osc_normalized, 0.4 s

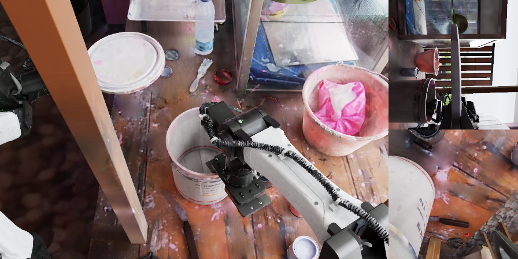R 245 -74 144, -3 -3 -100, -72 -69 4, 94. L 398 297 284, 55 -83 4, -1 4 100, 7. Camera -65 -57 865, 53 13 -84, 23 -97 0

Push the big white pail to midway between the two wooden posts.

[-0.114, -0.163, 0.009, -0.018, 0.020, 0.061, -0.99, 0.000, 0.000, 0.000, 0.000, 0.000, 0.000, 1.00]
